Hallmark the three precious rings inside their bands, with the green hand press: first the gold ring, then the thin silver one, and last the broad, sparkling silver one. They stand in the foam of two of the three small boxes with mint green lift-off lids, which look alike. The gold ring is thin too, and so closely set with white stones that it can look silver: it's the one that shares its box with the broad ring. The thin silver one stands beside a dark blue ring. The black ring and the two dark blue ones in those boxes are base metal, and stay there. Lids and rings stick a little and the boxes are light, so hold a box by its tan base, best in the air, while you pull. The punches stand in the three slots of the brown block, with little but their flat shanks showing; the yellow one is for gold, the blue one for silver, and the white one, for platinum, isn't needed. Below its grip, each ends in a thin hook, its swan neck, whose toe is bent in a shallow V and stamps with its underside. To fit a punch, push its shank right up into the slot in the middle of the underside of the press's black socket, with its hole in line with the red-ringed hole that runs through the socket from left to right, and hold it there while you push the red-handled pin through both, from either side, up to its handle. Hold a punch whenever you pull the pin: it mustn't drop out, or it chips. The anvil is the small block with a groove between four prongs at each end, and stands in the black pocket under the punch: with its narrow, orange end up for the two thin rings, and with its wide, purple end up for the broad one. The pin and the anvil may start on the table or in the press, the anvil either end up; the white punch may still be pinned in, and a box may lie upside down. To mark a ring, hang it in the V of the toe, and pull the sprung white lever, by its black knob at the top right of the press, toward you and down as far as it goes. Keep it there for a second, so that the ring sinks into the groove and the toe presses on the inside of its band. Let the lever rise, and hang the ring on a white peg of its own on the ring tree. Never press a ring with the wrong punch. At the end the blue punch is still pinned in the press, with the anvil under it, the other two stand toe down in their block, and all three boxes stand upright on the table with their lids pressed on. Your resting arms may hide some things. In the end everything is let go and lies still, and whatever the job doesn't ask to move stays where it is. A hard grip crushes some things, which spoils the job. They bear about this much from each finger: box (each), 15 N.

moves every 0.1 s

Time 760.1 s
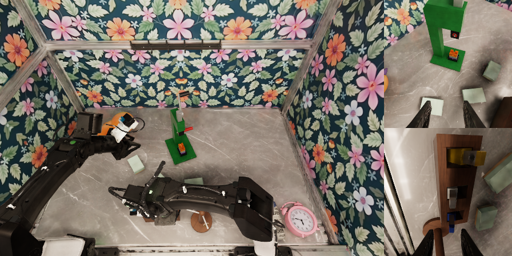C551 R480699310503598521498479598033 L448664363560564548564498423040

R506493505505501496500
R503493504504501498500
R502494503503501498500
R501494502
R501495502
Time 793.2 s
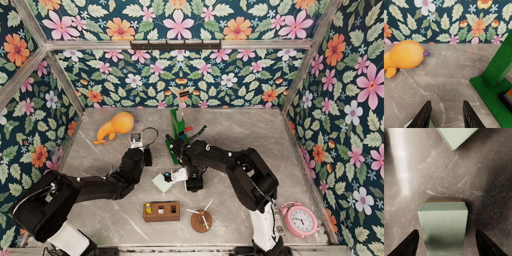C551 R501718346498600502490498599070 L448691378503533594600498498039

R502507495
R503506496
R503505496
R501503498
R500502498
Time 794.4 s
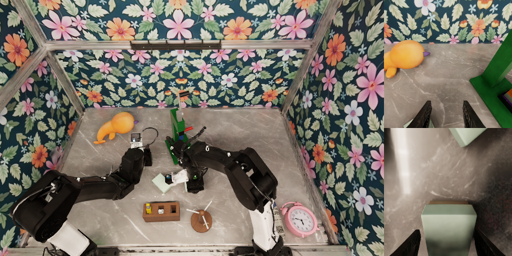C551 R502720345498600500488500599065 L448691378503533594600498498040

R500499501500500500495
R500498501501500500495
R500498501501500500495
R500498501500500500495
R500498501500500500495
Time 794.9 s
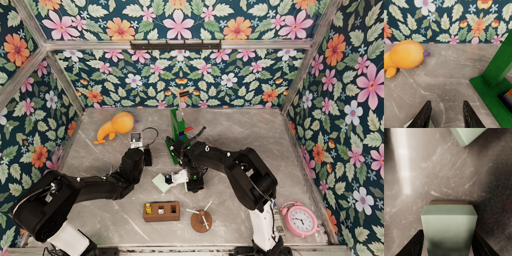C551 R502720345499600500488500599057 L448691378503533594600498498040

R500498501500500500495
R500498501501500500495
R500498501501500500495
R500498501
R500498501
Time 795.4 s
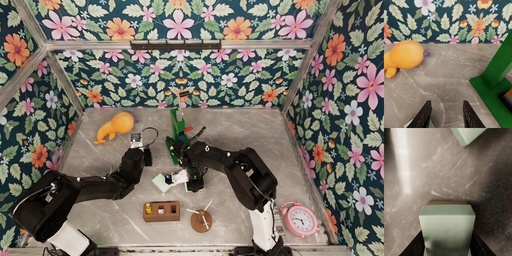C551 R502720345499600500488500599052 L448691378503533594600498498040

R500498501
R500498501
hold
R500498501
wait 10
R497486500500500502495 L511491493502510497531
R496473499499501503508 L521482486505521494531
R485455495499503516500 L536467472509535490516
R474442491499504529500 L548455464514545487500
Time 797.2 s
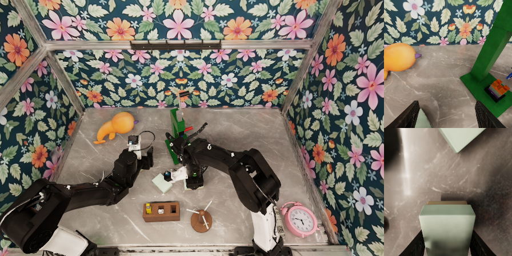C551 R500712345493600502489498599052 L451687372520529593598493481070

R471433484499505540500 L552450457516550486500
R472432480498506546500 L552450452517551487500
R475435479497505548500 L548452448517551488500
R472434481498503550500 L546452443518551489500
R472429481499500550500 L540452441518551491500
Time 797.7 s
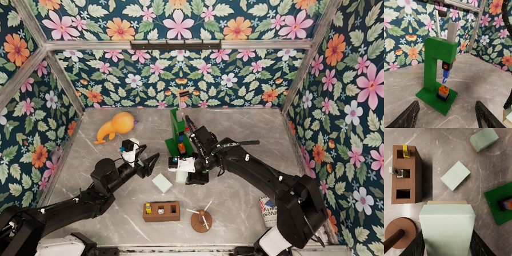C551 R495685338444583507501493600052 L463670356570505572571486431070

R473424481500498551500 L536452438519551492500
R477420481501495550500 L531453437519550494500
R481418480502493549500 L528455436519549495500
R486422480502491545500 L528455439518546496500
R491425480503490541500 L527451443519543497500
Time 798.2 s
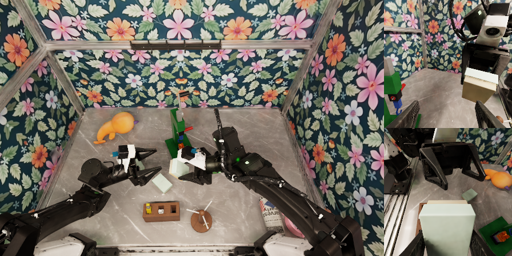C551 R491658330409541508506492600052 L471654338596488526526499403070

R494440484503490532500 L524458454516535498500
R496454487503491524500 L521470463512529499500
R497471492503493516500 L515486475506520501500
R497485496502495510500 L510495485502513502500
R498492499502496506500 L506498491500508501500
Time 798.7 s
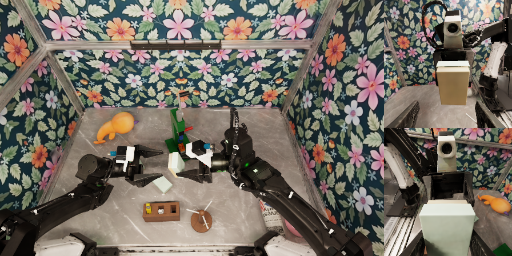C551 R490645326402519503502492600052 L476645329599484499501512401070

R498495500502497504500 L506498494500506501500
R499497501503497503500 L505498496500505501500
R499497502503498503500 L505499497500504501500
R499498502503498503500 L504499498499503501500
R498500502 L503500499
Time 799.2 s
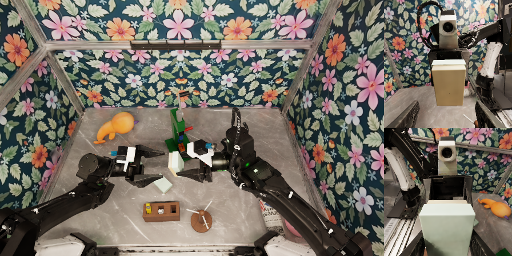C551 R490644326401516502500490600052 L477644328599485495497513401070

R498501501
R499502502 L501501501
L501502501
hold
hold
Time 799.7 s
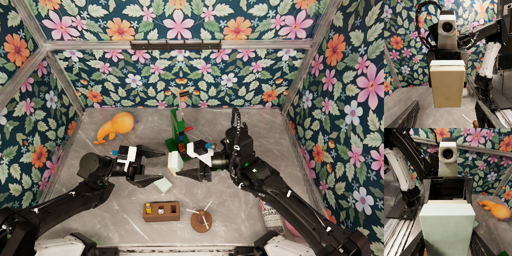C551 R490644326401515501499489599052 L477645328599485494496511401070

hold
hold
hold
L507499500501499498500
L515499500501498496500
L520498501501498496500
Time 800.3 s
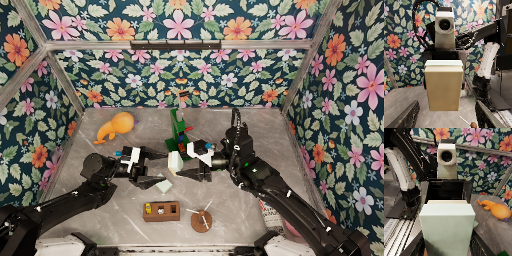C551 R490644326401515501499490599052 L481646327599485492494509401070

L519494504502496496500
L511491505504495497500
L504492506503495498500
L500497506502496499500
L499498505502497499500
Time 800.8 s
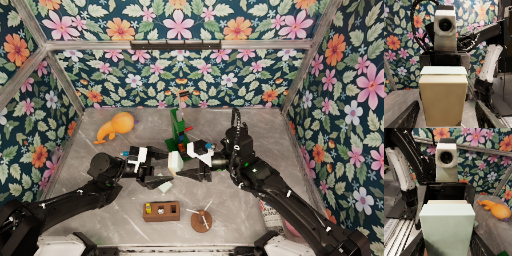C551 R490644326401515501499490599052 L485645327598483493495509401070

L499497504502497499500
L499497504502497498500
L499497503502498499500
L499498502
L499498501
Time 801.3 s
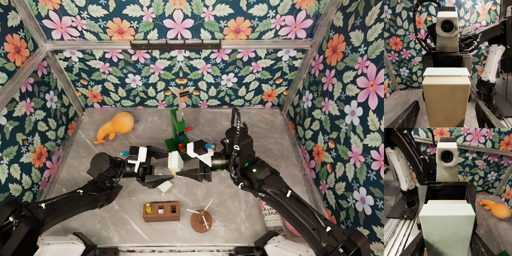C551 R490644326401515501499490599052 L485645327598483495497510401070

hold
hold
hold
L499499499501500499495
L499499499500500499495
L500500499500500500495
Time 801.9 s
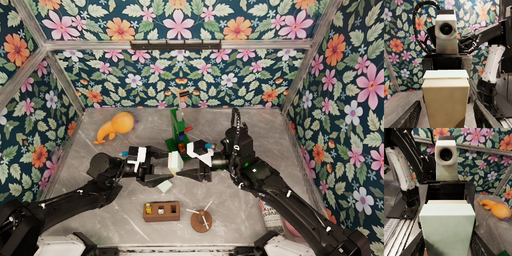C551 R490644326401515501499490599052 L485644327598482495497512401065

L500501500499500500495
L500502500499500500495
L500502500499500500495
L500502500499500500495
L500502500499500501495
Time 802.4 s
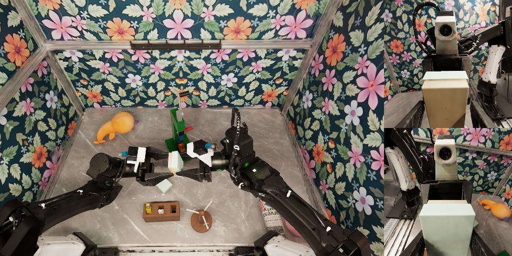C551 R490644326401516501500490599052 L485644327598482495497513401057

L500502500499500501495
L500503500499500501495
L500503500499500501495
L500502500499500501495
L500502500499500501495
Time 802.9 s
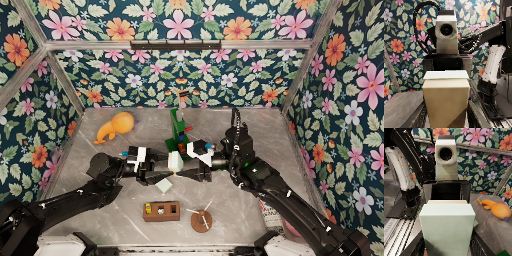C551 R490645326401516501500490600052 L485644327598482495498512401048

hold
hold
hold
hold
hold
R500498500
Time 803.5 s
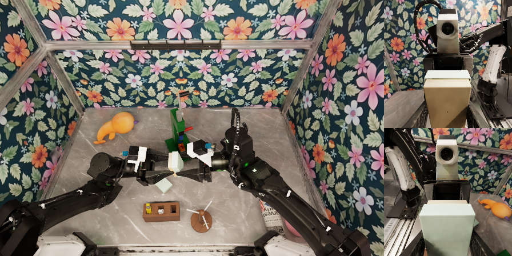C551 R490645326401516501500491600052 L485644328598482496498511401046

R500498500
hold
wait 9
L500500499500500499495
L500500499500500499495
L500500500500500500495
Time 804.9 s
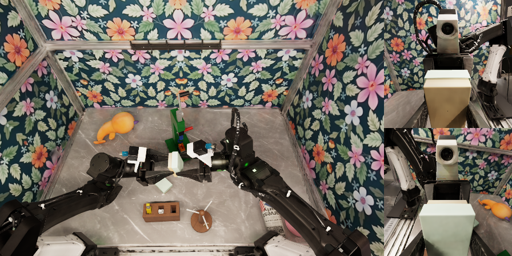C551 R490645326401516501499490600052 L485644328598482496498511401046

L500500500500500500508
hold
R506498500
R513497500
R517497499
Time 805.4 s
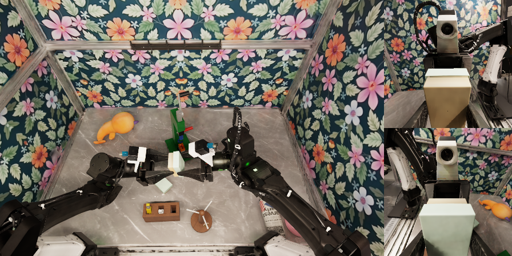C551 R492644327401515500499490600052 L485644328598482496498511401046

R519497498
R516502497
R514507496501498500500
R513519493500496500500
R514531492499495499500
